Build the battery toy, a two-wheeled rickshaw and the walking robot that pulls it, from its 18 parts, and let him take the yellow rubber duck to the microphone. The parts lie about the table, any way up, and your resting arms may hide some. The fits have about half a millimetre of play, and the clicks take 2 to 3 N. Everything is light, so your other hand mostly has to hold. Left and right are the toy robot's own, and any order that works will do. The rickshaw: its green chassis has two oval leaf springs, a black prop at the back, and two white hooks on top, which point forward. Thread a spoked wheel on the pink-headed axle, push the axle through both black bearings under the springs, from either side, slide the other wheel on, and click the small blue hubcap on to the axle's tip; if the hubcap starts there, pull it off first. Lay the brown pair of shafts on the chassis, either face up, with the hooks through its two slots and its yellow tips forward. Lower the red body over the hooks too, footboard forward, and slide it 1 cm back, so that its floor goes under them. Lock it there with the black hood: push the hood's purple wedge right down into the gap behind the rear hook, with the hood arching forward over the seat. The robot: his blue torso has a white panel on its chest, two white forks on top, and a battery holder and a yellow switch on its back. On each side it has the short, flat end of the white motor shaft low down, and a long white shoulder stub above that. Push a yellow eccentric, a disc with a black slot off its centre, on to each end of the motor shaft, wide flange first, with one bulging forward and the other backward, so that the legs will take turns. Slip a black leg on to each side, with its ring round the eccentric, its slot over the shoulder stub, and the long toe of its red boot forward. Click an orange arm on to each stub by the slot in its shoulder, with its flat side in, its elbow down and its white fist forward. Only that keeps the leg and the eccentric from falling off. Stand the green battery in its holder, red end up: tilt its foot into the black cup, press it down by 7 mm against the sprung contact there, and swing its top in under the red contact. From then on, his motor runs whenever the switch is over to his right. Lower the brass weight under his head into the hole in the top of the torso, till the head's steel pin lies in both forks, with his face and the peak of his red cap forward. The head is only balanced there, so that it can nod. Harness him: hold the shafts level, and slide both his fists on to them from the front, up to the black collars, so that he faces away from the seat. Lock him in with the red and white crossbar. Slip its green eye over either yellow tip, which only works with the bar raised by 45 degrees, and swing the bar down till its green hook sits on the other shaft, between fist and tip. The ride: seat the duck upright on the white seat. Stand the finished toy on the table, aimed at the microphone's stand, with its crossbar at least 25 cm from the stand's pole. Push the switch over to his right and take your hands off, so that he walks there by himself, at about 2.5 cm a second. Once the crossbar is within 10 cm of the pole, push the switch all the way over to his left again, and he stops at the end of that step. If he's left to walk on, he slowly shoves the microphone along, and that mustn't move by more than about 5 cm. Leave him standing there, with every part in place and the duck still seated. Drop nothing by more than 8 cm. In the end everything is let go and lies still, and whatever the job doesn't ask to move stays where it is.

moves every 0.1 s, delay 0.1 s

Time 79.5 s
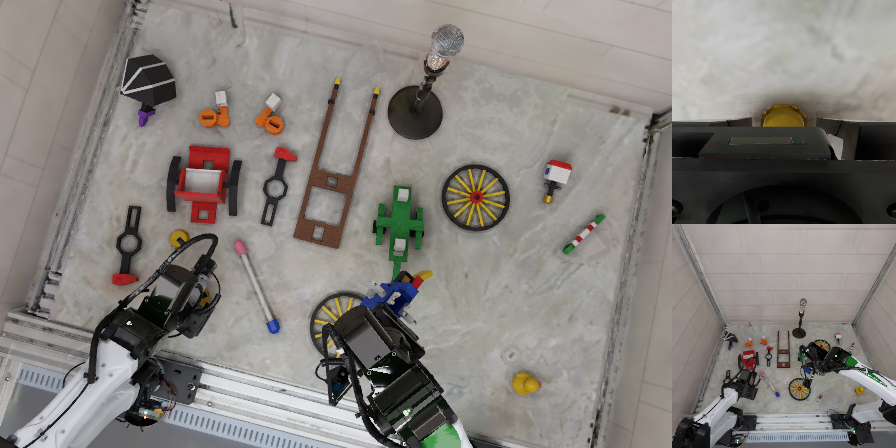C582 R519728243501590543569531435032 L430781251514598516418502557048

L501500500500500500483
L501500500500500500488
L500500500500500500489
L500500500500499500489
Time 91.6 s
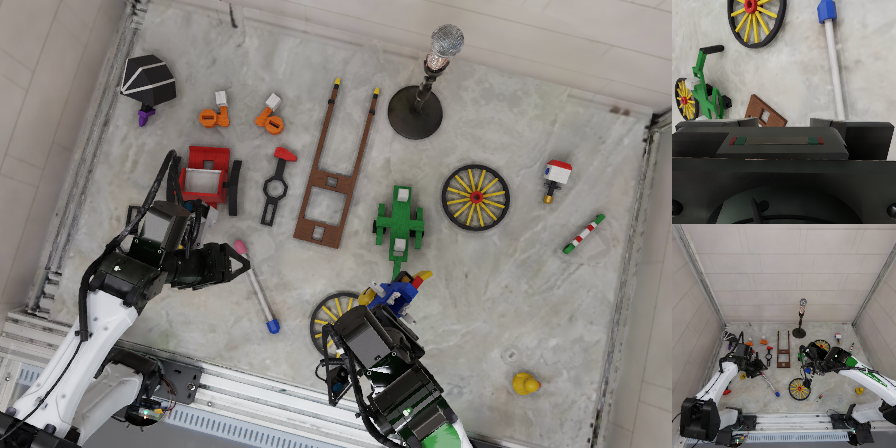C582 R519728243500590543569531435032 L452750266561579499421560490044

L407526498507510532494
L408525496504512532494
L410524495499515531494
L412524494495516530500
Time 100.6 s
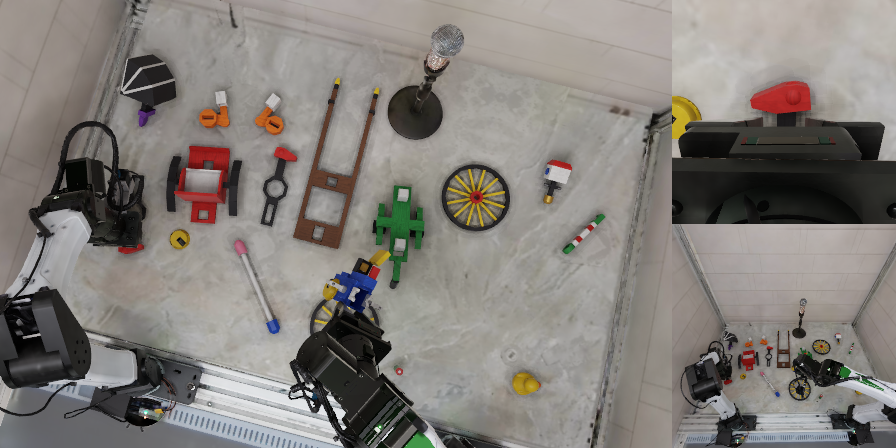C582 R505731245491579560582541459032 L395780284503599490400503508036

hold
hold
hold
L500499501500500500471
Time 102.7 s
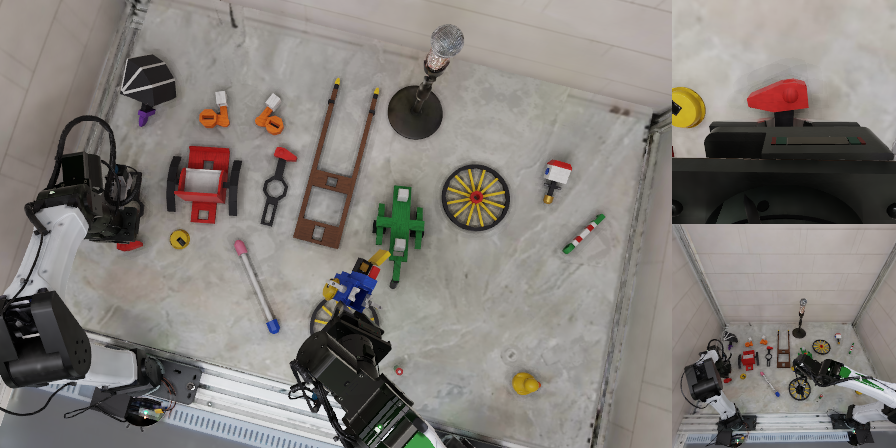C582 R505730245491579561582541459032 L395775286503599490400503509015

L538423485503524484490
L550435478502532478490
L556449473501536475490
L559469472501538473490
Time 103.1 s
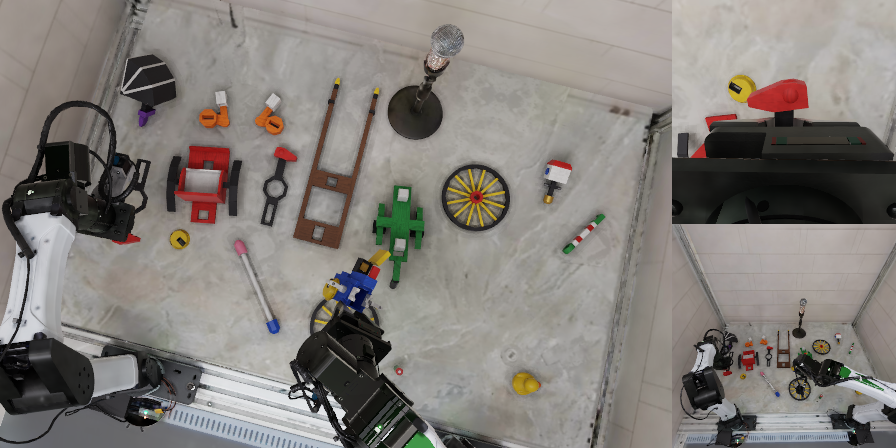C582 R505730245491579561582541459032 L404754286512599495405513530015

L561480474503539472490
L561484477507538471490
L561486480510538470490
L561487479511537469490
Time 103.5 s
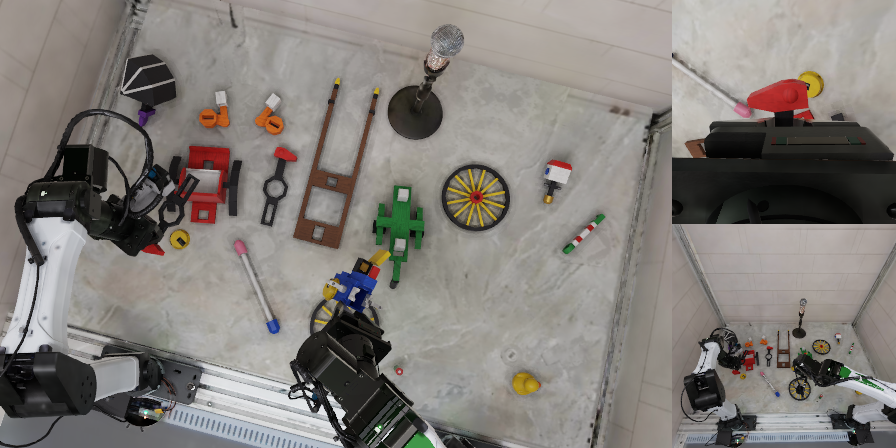C582 R505730245491579561582541459032 L420749280532594487428532561015

L562487480511536468490
L562487481512535467490
L562486483513534465490
L562487485514532464490
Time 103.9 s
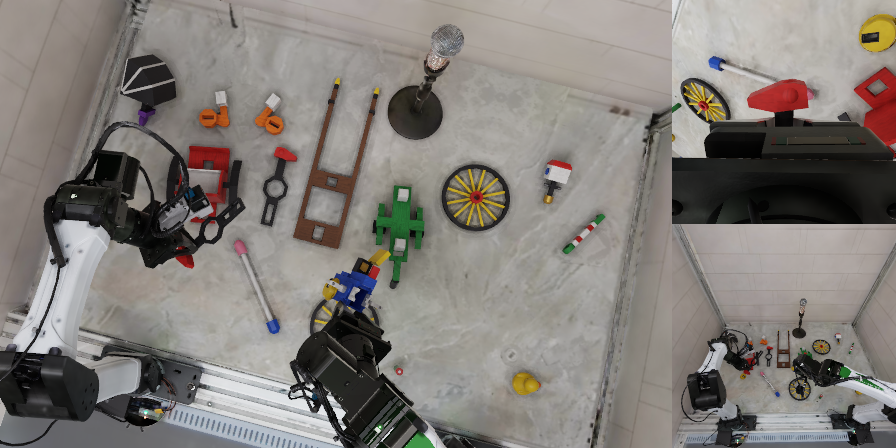C582 R505730245491579561582541459032 L437748275549585479463541583015

L563489486514531463490
L564490486514530462490
L564488487514528460490
L561487488514525460490
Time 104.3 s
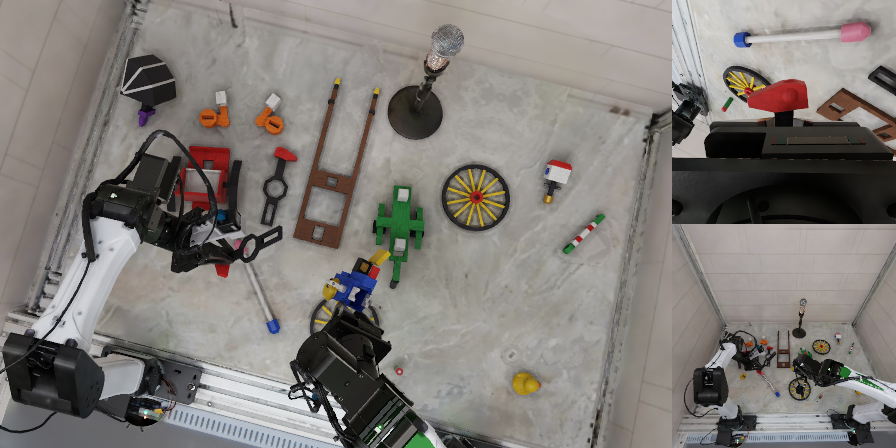C582 R505730245491579561582541459032 L454747270564571469504537593015

L558485488514523460490
L551487489512518465490
L545489489509513470490
L535494490506507477490
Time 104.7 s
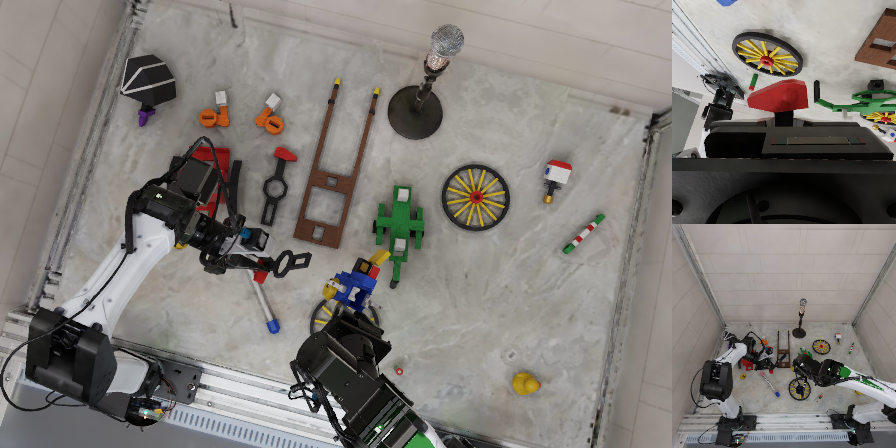C582 R505730245491579561582541459032 L470746266573554459535522591015

L529497492504503483490
L519496497502501488490
L512491500501500490490
L506488501501500491490
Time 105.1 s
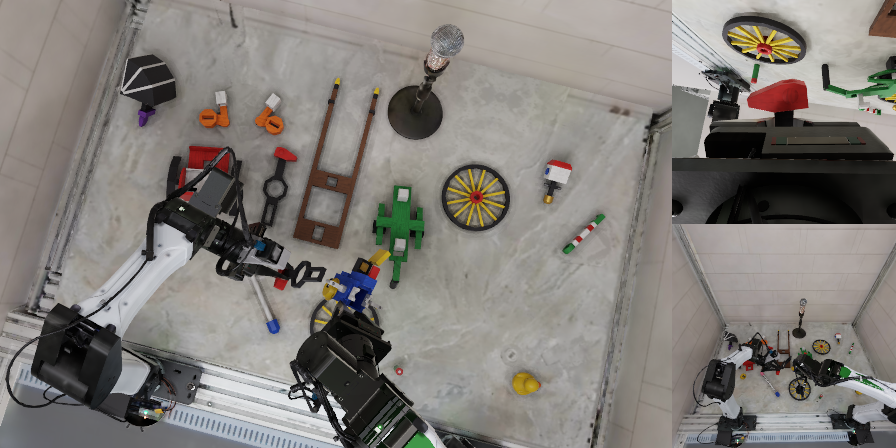C582 R505730245491579561582541459032 L478748263576549457541514590015

L504489499500500492490
L503489498499500493490
L503490498499500493490
L502490497499500493490
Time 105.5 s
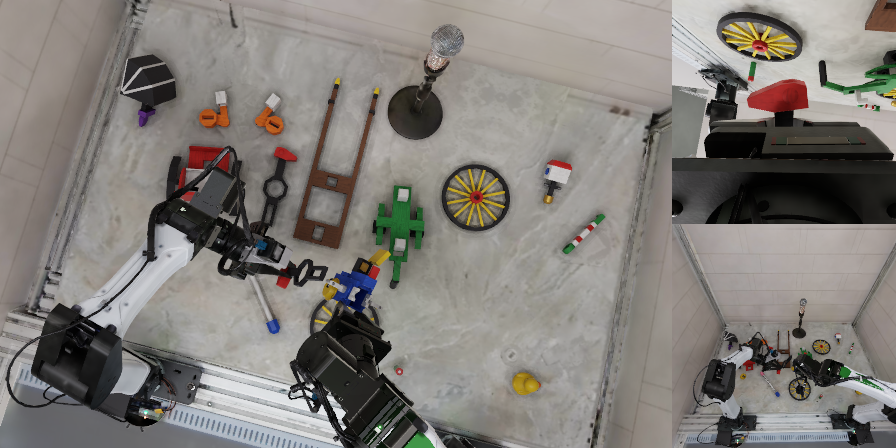C582 R505730245491579561582541459032 L479748264577548458541513590015

L502490497499500493490
L502490497499501493490
L502490496499501493490
L502490496499501493490
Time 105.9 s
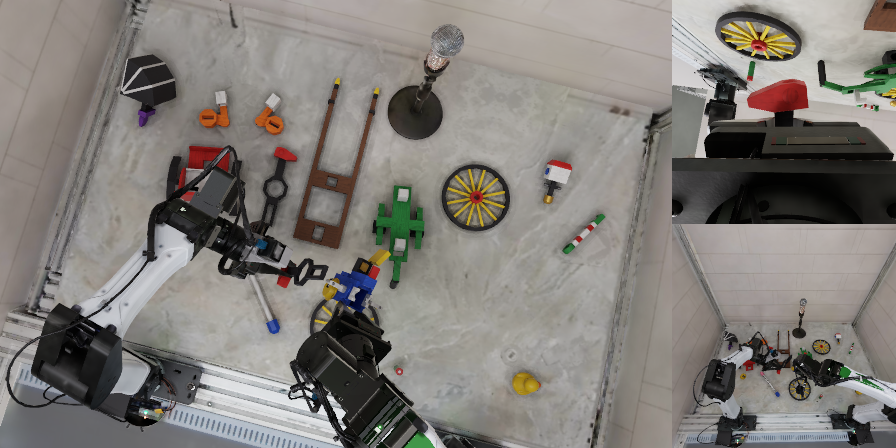C582 R505730245491579561582541459032 L479748264577548458541513590015

L502490496499501493490
L501490497499501493490
L501490497499501493490
L502490496499501493490
L502490496499501493490
L502490496499501493490
L501490497499501493490
L502490496499501493490
L502490496499501494490
L502490496499501494490
L501490497499501494490
L501490497499500493490
L501490497499501493490
L502490496499501493490
L502490496499501494490
L502490496499501494490
L501490497499501494490
L501491497499501494490
L501490497499501494490
L502490496499501494490
L501490496499501494490
L501490497499501494490
L501490497499500494490
L502490497499501494490
L502490496499501493490
L501490497500501493490
L501490497499501494490
L502490497499501494490
L504492495499501493490
L507493494499501493490
L507494494499501493490
L508495493499501493490
L509495493499501493490
L509495493499501492490
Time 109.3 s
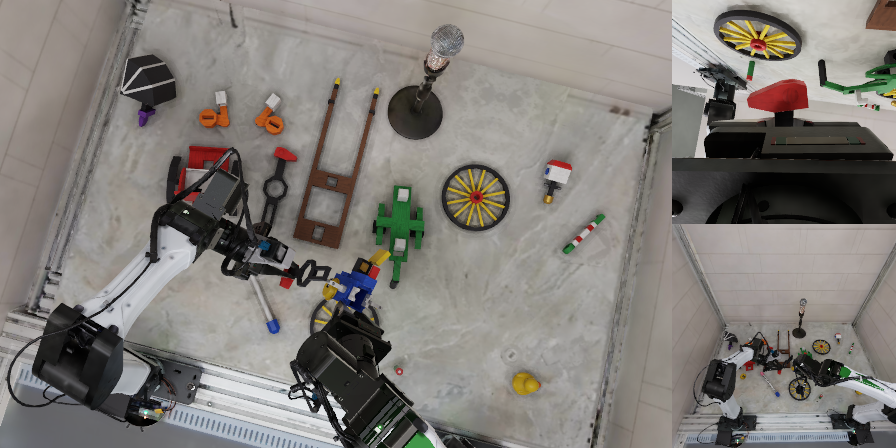C582 R505730245491579561582541459032 L480749263577548458541513590015

L507493494499501492490
L504492496499501493490
L503490497499501493490
L502490496499501493490
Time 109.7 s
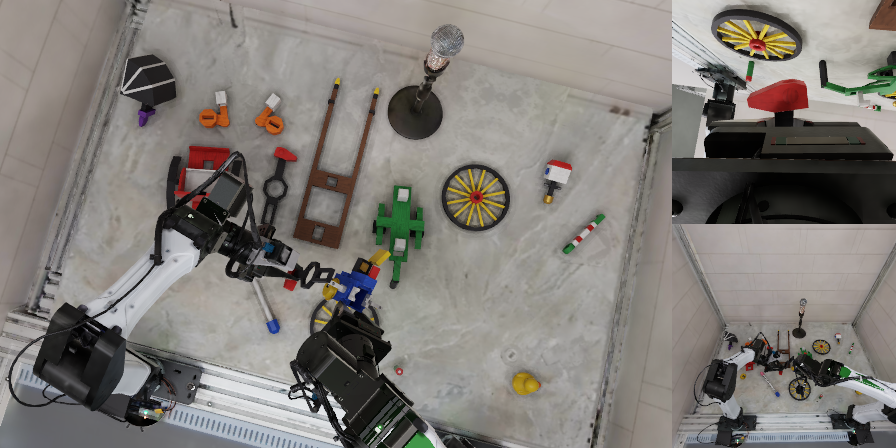C582 R505730245491579561582541459032 L482750263578547458541513590015

L502490496499501493490
L502490496499501493490
L502491496499501493490
L502491496499502493490
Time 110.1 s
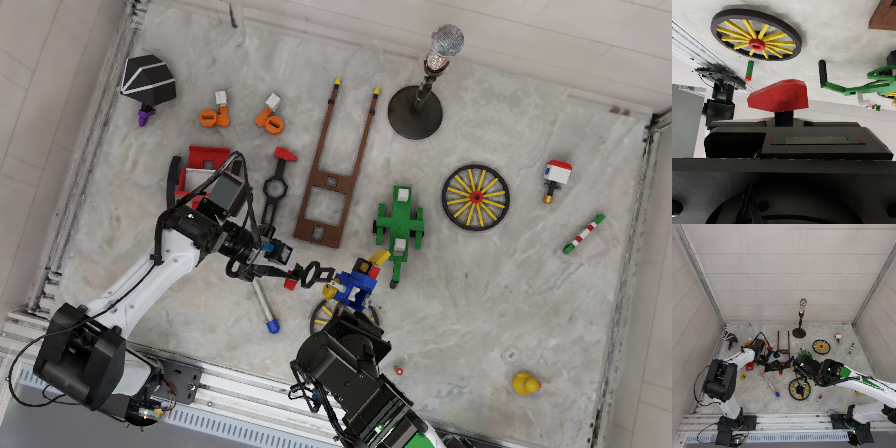C582 R505730245491579561582541459032 L482750263578547458541513590015

L502491495499502493490
L502491495499502493490
L502491495499501493490
L502491495499501494490
L501491495499502493490
L501491495499502493490
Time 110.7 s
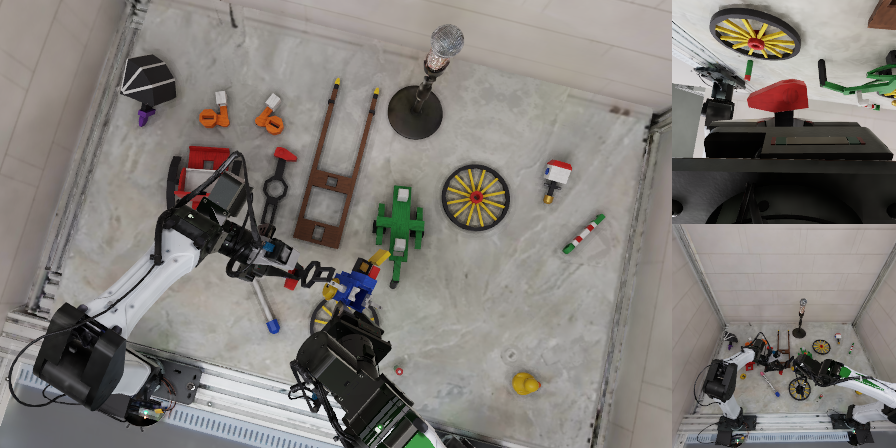C582 R505730245491579561582541459032 L482750263578547458541513590015

L501491495499502494490
L501491495499502494490
L501491495499502494490
L501491495499502494490
L501491495499502494490
L501491495499502494490
L501492496500501494490
L501494497500501495490
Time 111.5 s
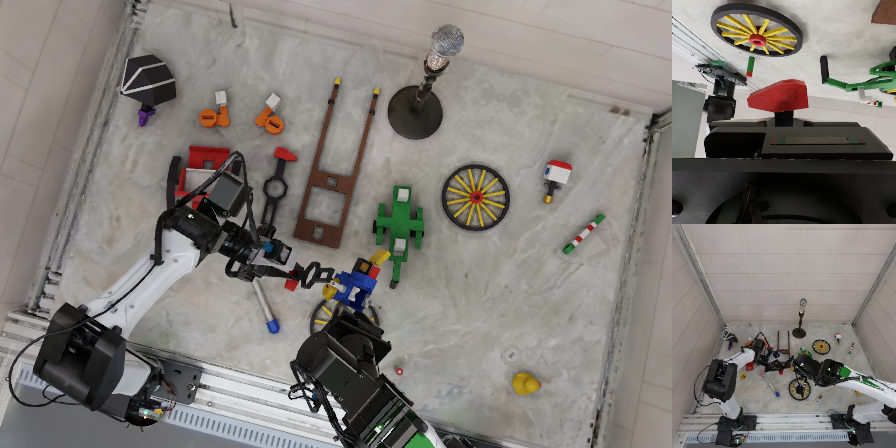C582 R505730245491579561582541459032 L482749262579545457542513590015

L500496498500500497490
L500496499
L500497500
L500497500
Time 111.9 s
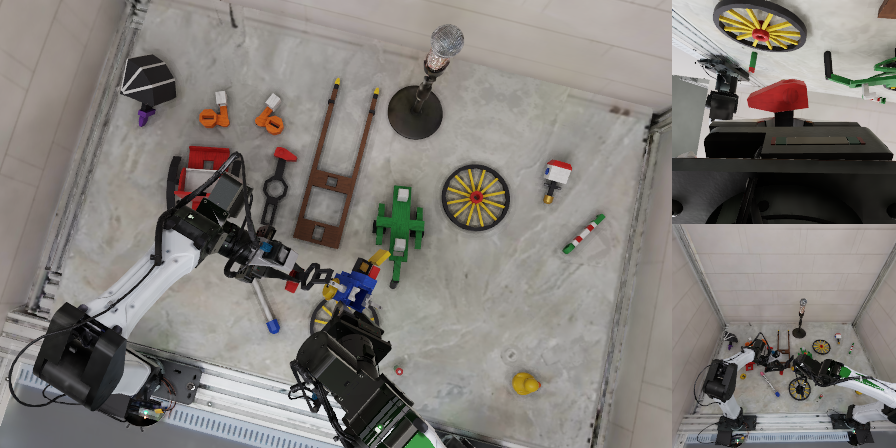C582 R505730245491579561582541459032 L482748262579543456542514590015

L502497499
L504498497502501498490
L504498497
L503498498
L501498500
L501498500
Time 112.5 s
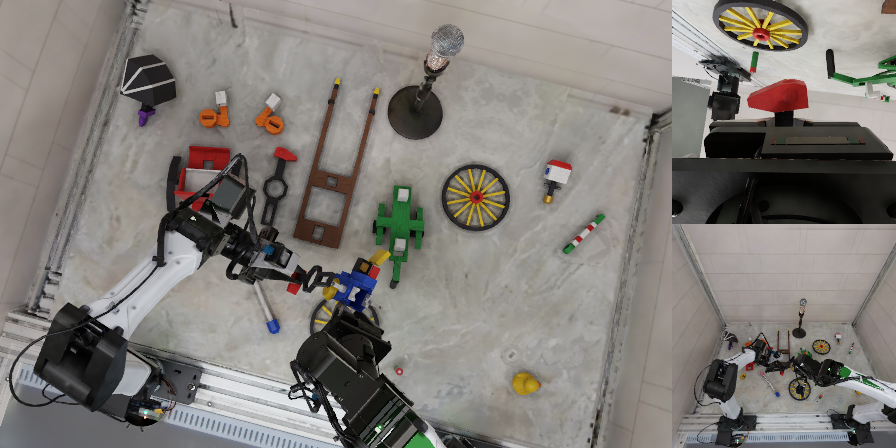C582 R505730245491579561582541459032 L483749261579542455544512589015

L500498500
L500498500
L500498500
L500498500
L500498500
L500498500
L500497500
L500497500
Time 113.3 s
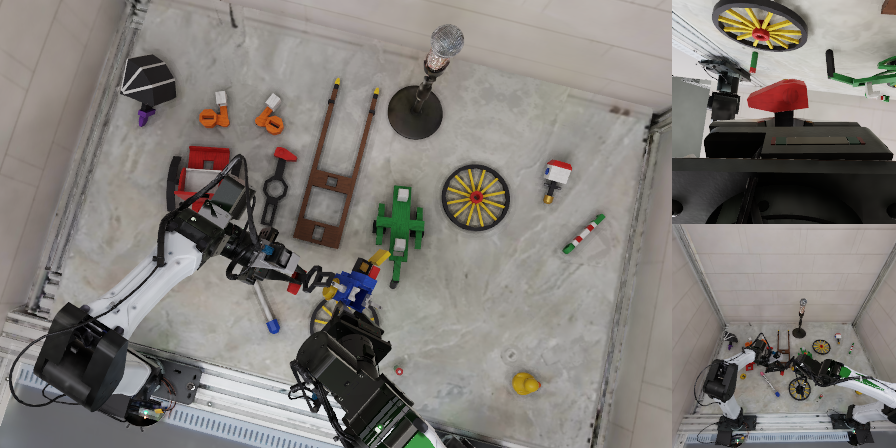C582 R505730245491579561582541459032 L483749261579542456544512589015

L500497501
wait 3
L502499499
L504500499
L505501498
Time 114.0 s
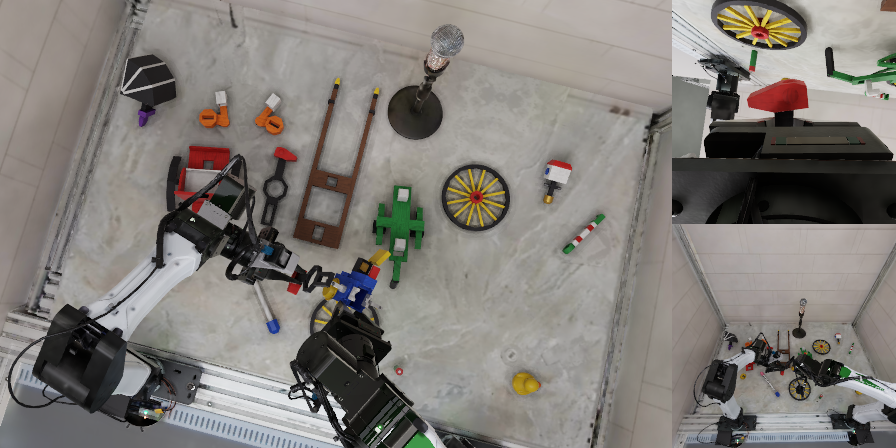C582 R505730245491579561582541459032 L484748261579542456543512589015

L507503497
L508503496
L509503497
L508503498
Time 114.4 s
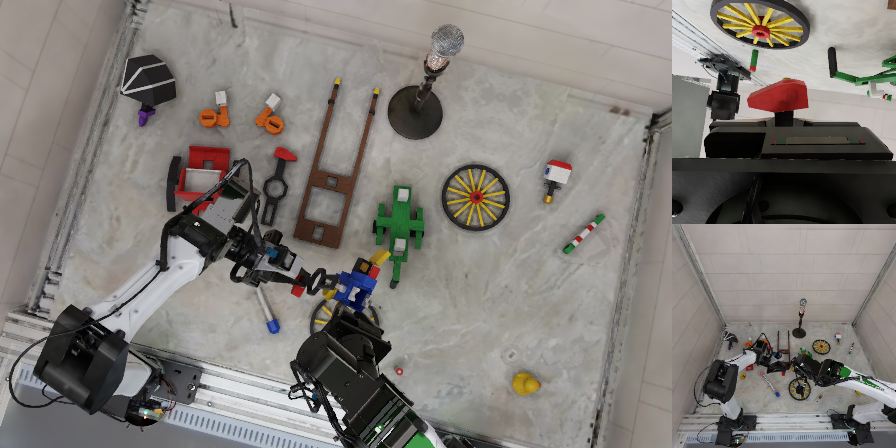C582 R505730245491579561582541459032 L485749260579541455544512589015

L508503499
L508504499
L508503499
L505503500
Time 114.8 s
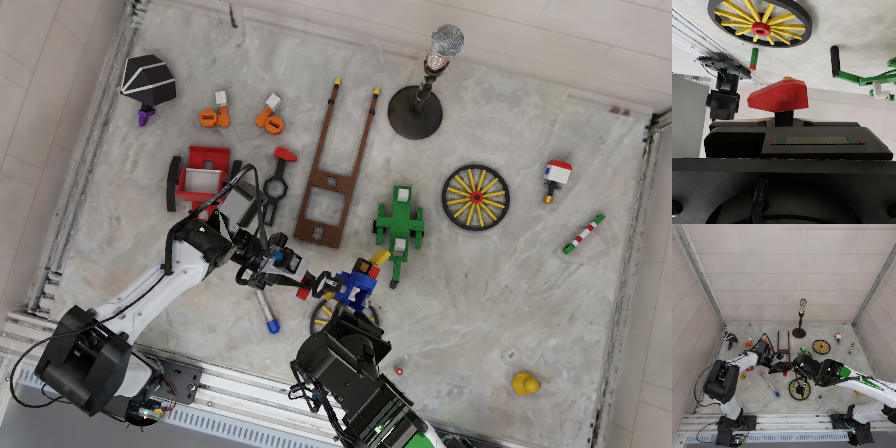C582 R505730245491579561582541459032 L488750258579541455544513589015

L503502502
L502502502
L501502502
L501502502
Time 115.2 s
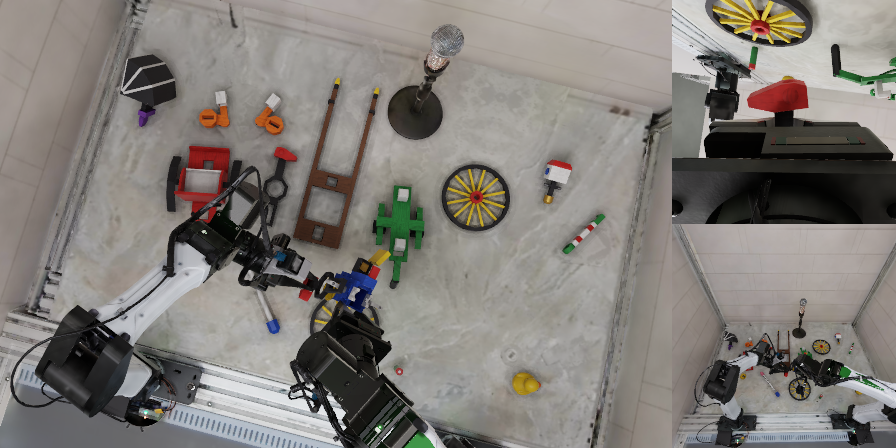C582 R505730245491579561582541459032 L489750258580540455544513589015

L500502502
L500503502
L500502502
L501502502
L501503502
L501502502
L500502502
L500503502
L500503502
L500503502
L500503502
L500502502
L500503502
L500503502
L501502502
L500502502
L500502502
L500503502
L500502502
L501502502
L500503502
L500503501503499502490
L500503501
L500503501
L500503502
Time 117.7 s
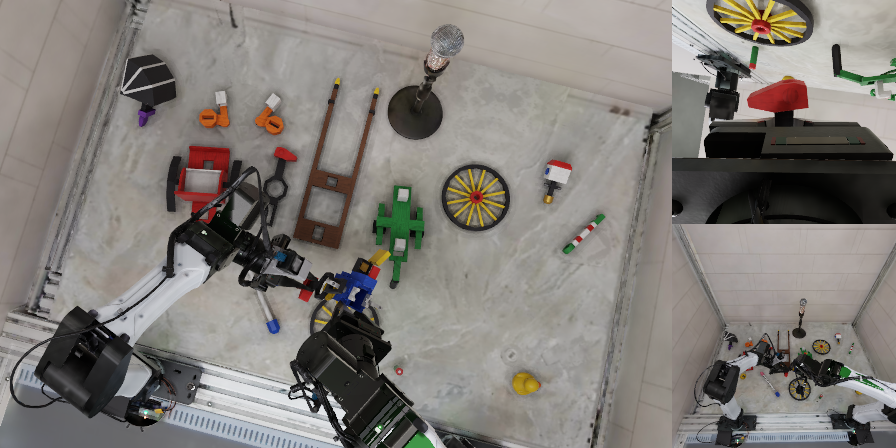C582 R505730245491579561582541459032 L489750258580540455544513589015

L500503502503500502490
L501503502503500501490
L501503502503499501490
L501503502503499502490
L500503502503500502490
L500503502
L500503502
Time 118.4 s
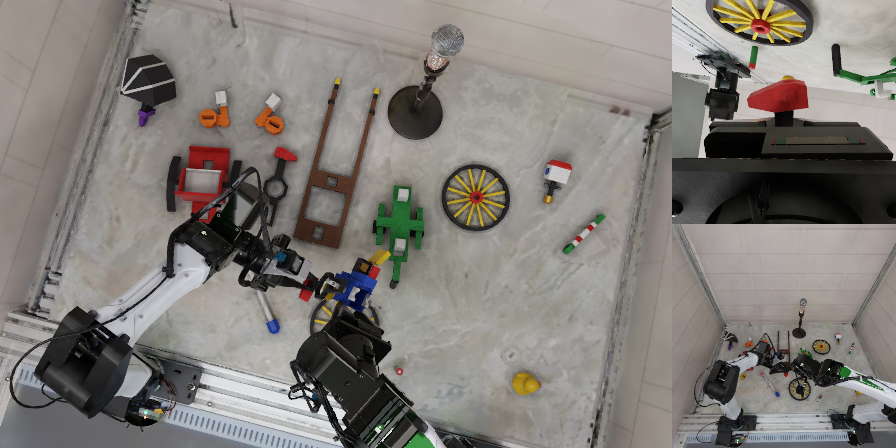C582 R505730245491579561582541459032 L489750258580540455544513589015

L500503502
L500503502
L501503502
L501502502
L501501502
L501501502
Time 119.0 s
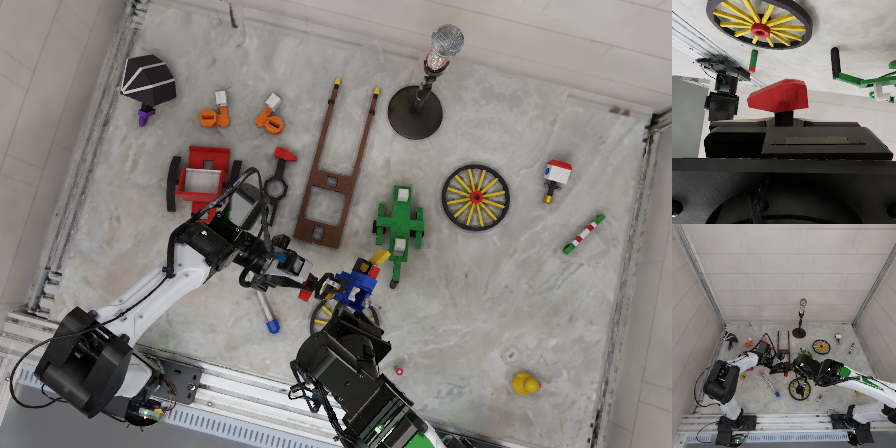C582 R505730245491579561582541459032 L488750258579542455544513589015

L501500502
L501500502
L501500502
L501500502
L501500502
L501500501
hold
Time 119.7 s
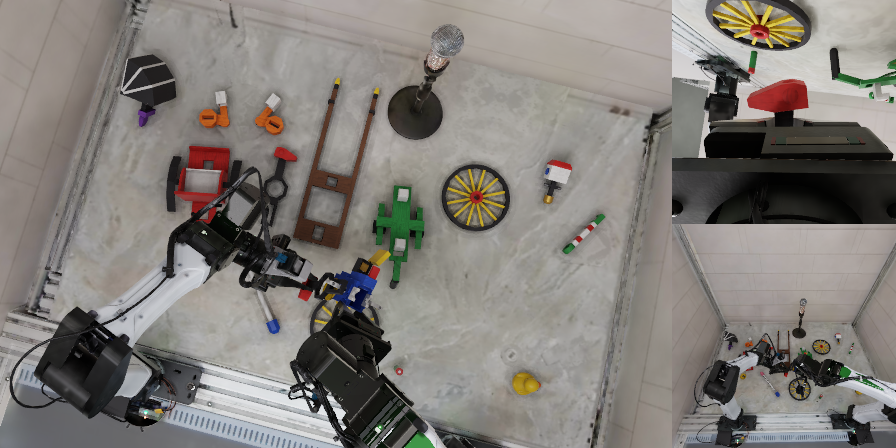C582 R505730245491579561582541459032 L488750258579542456544512589015

hold
hold
L501500501
L501500502500499499490
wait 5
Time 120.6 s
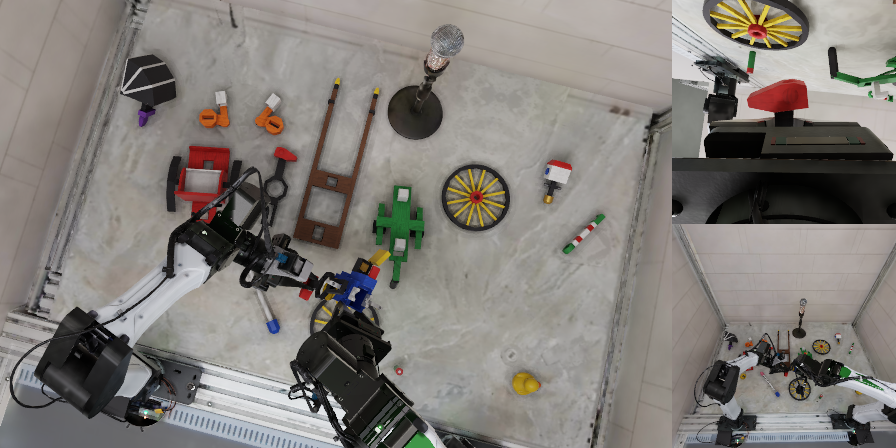C582 R505730245491579561582541459032 L489750258579543456544511589015

hold
L499502499
L499502498
L499501498
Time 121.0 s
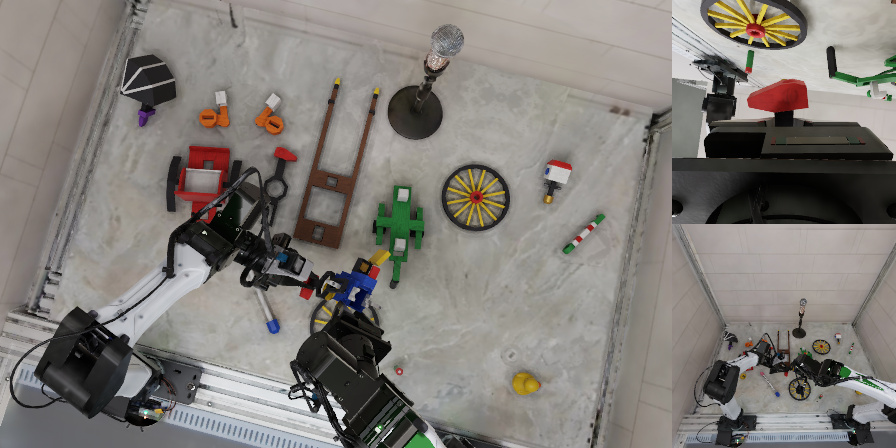C582 R505730245491579561582541459032 L489750259579542456543511590015

hold
hold
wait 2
L501501498
L503501497
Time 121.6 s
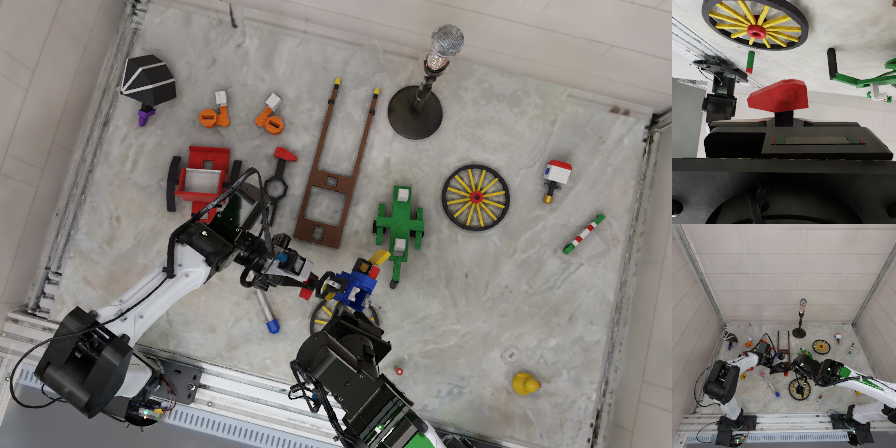C582 R505730245491579561582541459032 L489751258579542456543511590015

L506502496
L508502496
L507502497
L505502498
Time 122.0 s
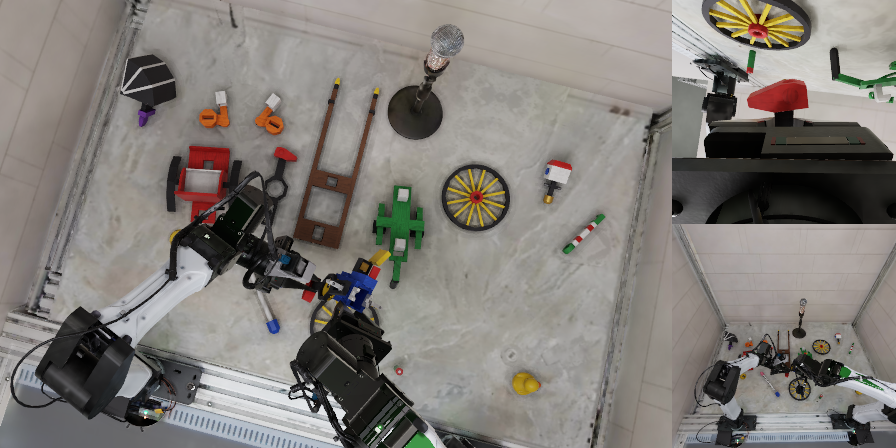C582 R505730245491579561582541459032 L490751257579542456543512589015

L503502499
L502501500
hold
hold
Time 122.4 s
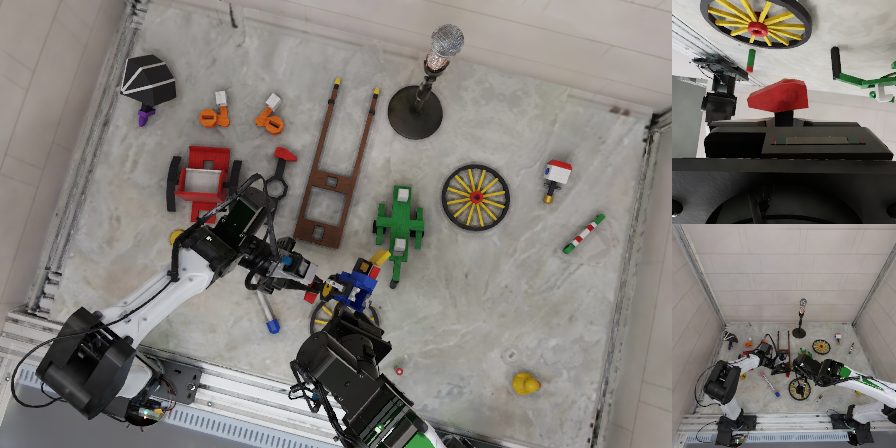C582 R505730245491579561582541459032 L491751257580541456543512589015

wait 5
L500500500500500500514
L500500500500500500505
L497499501500500500517
L495498503500500500510
L489495507500500500510
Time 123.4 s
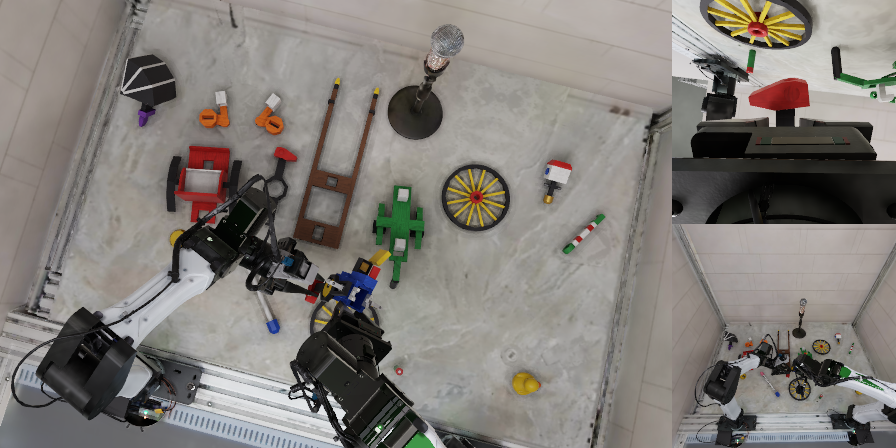C582 R505730245491579561582541459032 L491751257579542456544512589029

L483491509
L472488521501497501500
L463486529501495502500
L454491543501488506509
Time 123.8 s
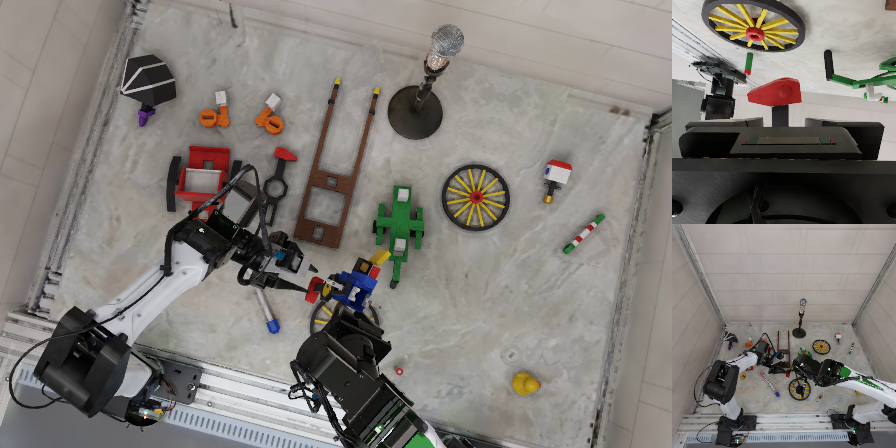C582 R505730245491579561582541459032 L486750261580544459541511591035

L449496552501483509509
L446504558501478513513
L446507561500476515508
L448510563500475516506
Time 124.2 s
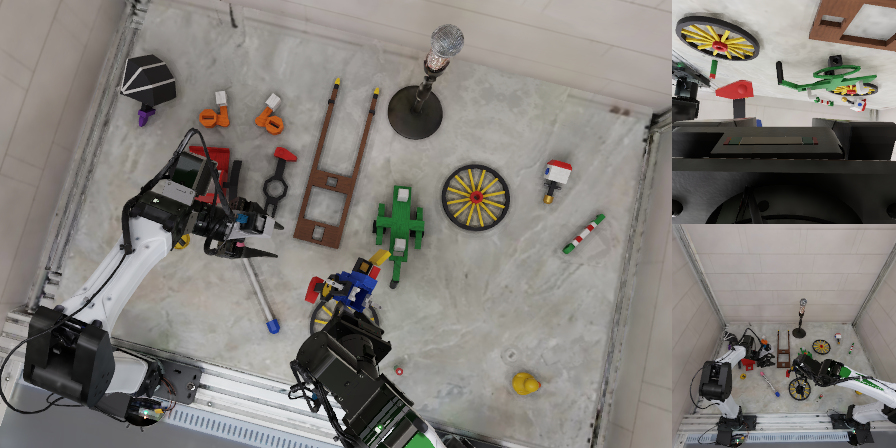C582 R505730245491579561582541459032 L471747279583551478521509597050

L448512565498474516500
L448521566496472515500
L447527566495471515500
L448533567497470513500
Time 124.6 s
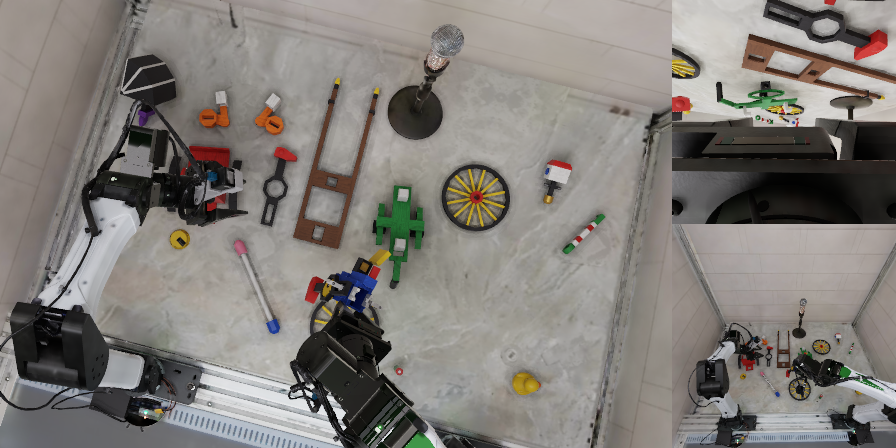C582 R505730245491579561582541459032 L455749299578562501493507599053

L448535570499469512500
L449535571500468510500
L449533572502467509500
L452529569503468507500
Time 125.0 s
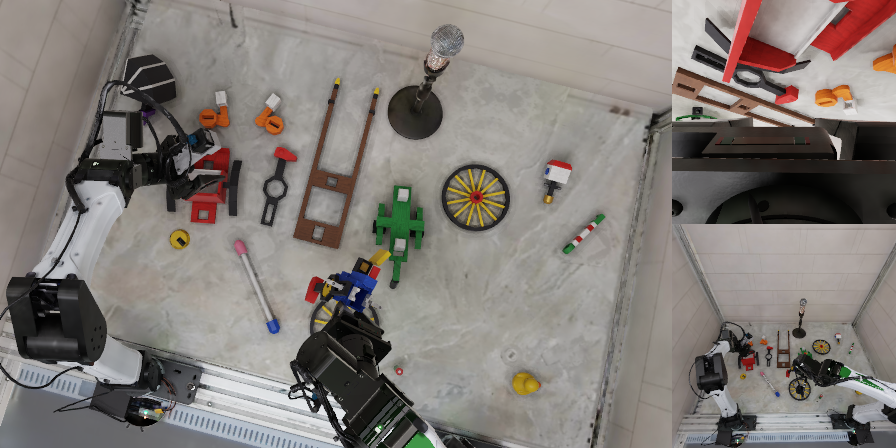C582 R505730245491579561582541459032 L441759317567571521463507593053

L454525565504469506500
L465522557504475504500
L474521550504479503500
L487519539504486501500
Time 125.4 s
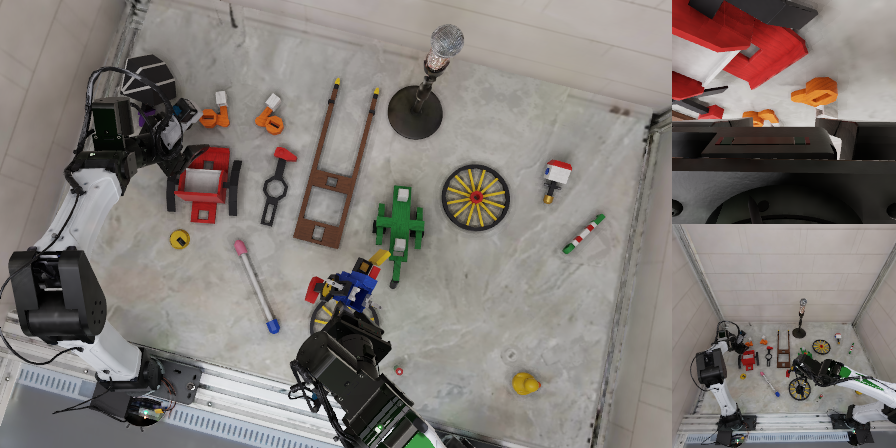C582 R505730245491579561582541459032 L430768333554575538440503580053

L495517530503491501500
L497511521502495500500
L496505516502496500500
L497502512502497500500
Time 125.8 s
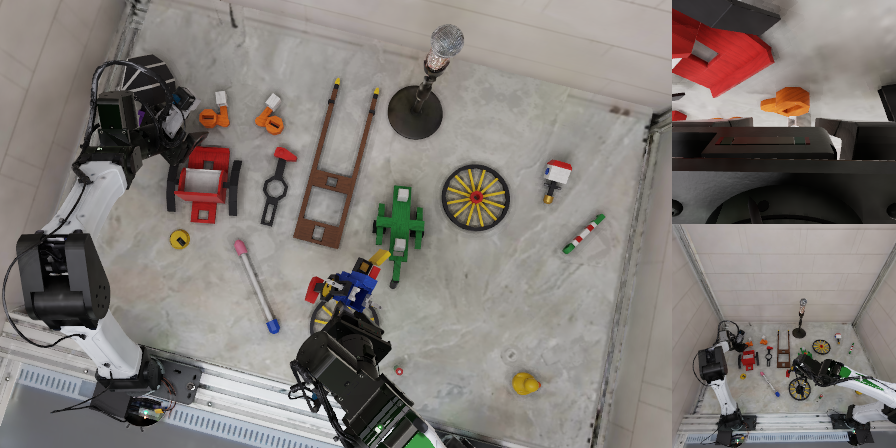C582 R505730245491579561582541459032 L429772339550574544433501574053

L497503509
L497504508
L497504507
L496505506
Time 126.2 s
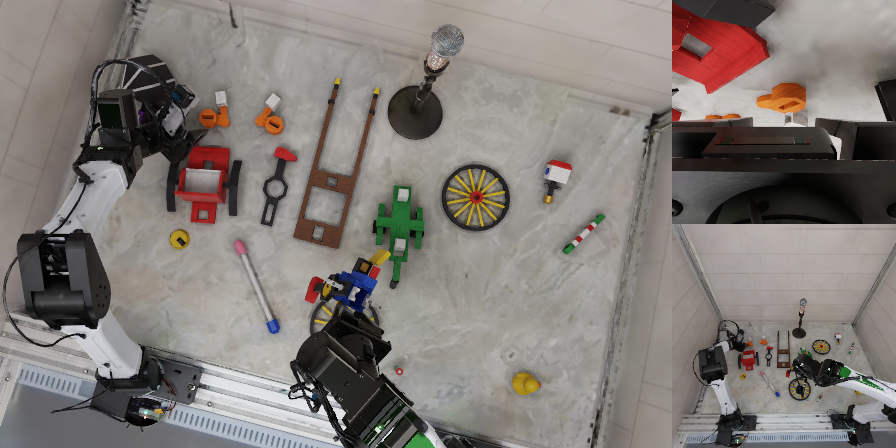C582 R505730245491579561582541459032 L429772340550574545432501574053

L496505506
L497505506
L497505506
L497505506
L497505506
L497505506
L497505505
L497503504
L497501502
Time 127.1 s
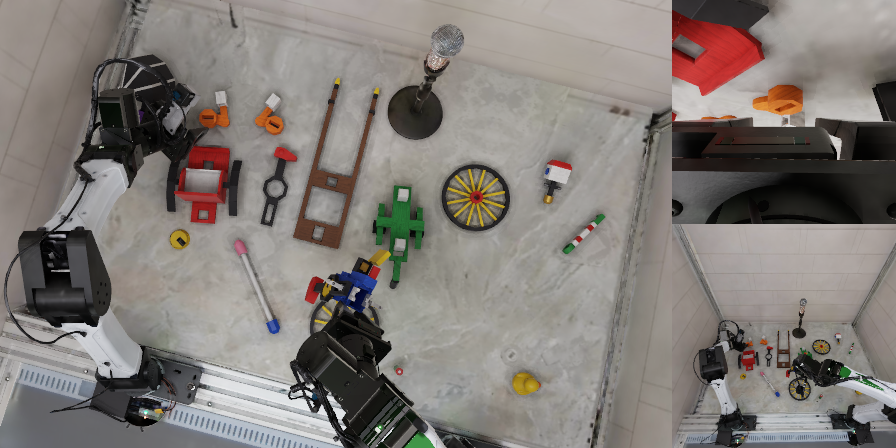C582 R505730245491579561582541459032 L428773341549574546432500573053

L498500502
L498500502
L498500502
L498500502
L498500502
hold
L498501501
hold
L503506504
L506510507
L506513509
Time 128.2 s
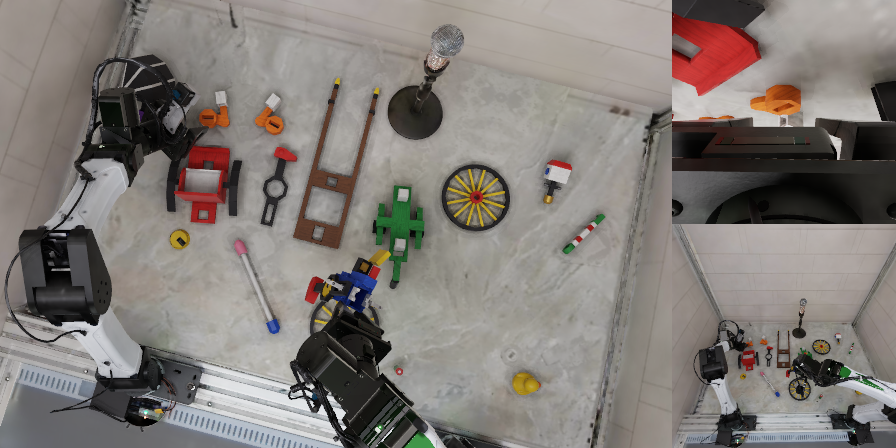C582 R505730245491579561582541459032 L428774342549574546432500573053

L506510506
L505506506
L504503506
L504503507
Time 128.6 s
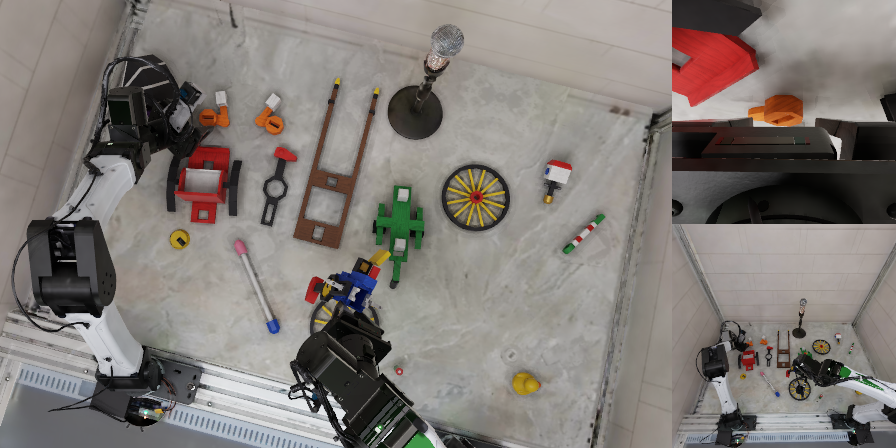C582 R505730245491579561582541459032 L430777344549574545432501573053

L505506506
L505507505
L505507505
L503504504
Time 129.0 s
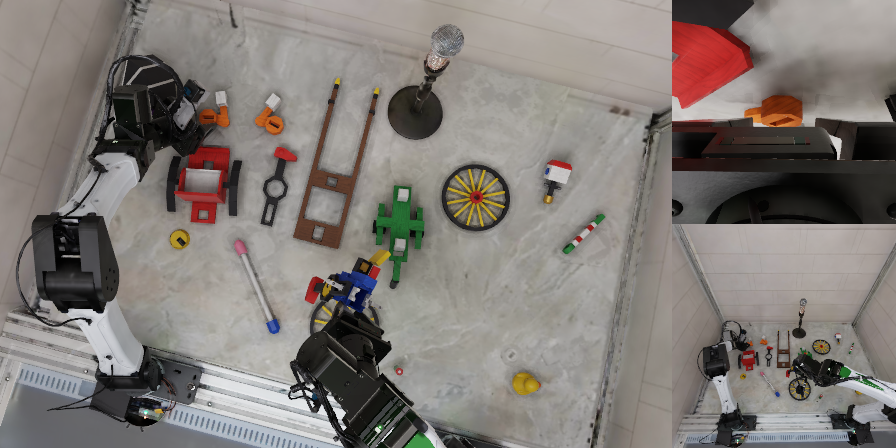C582 R505730245491579561582541459032 L432779346549574546432500573053

L502501503
L501499502
hold
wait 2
L500500501500501500470
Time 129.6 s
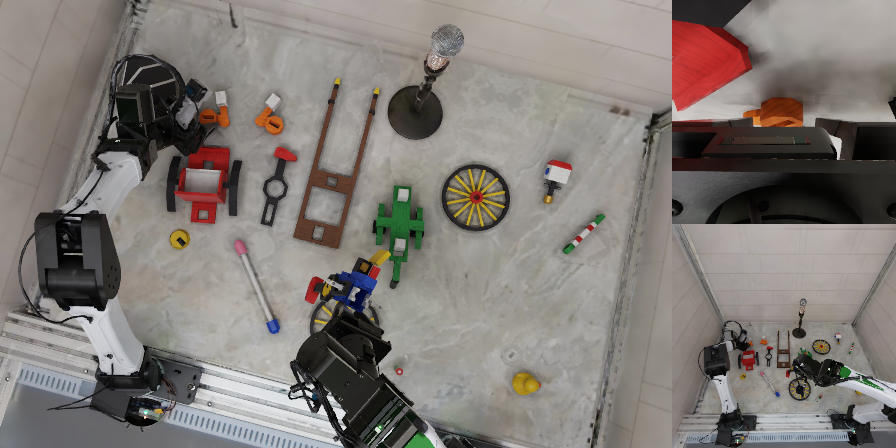C582 R505730245491579561582541459032 L432780346549574546431500573053

L500500501500501500470
L500501500500501500483
L500503498499501500488
L500503498499500500488
